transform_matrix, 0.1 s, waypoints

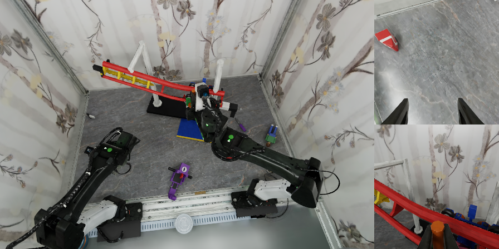R 329 -65 393, 98 20 -1, 20 -98 -3, 14. L 197 308 150, 33 44 -84, 90 -41 13, 59. Camera -129 -4 961, 50 -3 -86, -10 -99 -2
right matrix: 0.020 0.198 0.980 0.329 -0.025 -0.980 0.199 -0.065 0.999 -0.028 -0.015 0.393; gripper: 0.014
left matrix: 0.288 0.900 0.326 0.197 0.799 -0.414 0.436 0.308 0.528 0.135 -0.839 0.150; gripper: 0.059

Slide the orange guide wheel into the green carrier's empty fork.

right matrix: 0.021 0.191 0.981 0.329 -0.012 -0.981 0.191 -0.063 1.000 -0.015 -0.018 0.390; gripper: 0.000
left matrix: 0.230 0.947 0.226 0.185 0.832 -0.312 0.459 0.346 0.505 0.082 -0.859 0.127; gripper: 0.060
